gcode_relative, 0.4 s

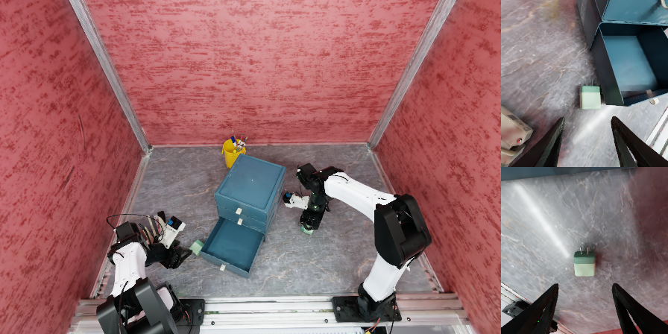R 280 -170 77, -1 -1 -100, 89 -46 -1, 71. L 183 289 68, 43 -52 -74, -59 -78 21, 61. Camera -141 57 880, 65 -1 -76, -2 -100 0

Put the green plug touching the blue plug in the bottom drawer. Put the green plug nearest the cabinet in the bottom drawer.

T1 G91 G1 X-2.1 Y0.8 Z-32.7 A-0.5 B0.1 C0.6 S71.6
T2 G91 G1 X9.2 Y-16.3 Z-24.5 A0.1 B0.5 C1.8 S61.7
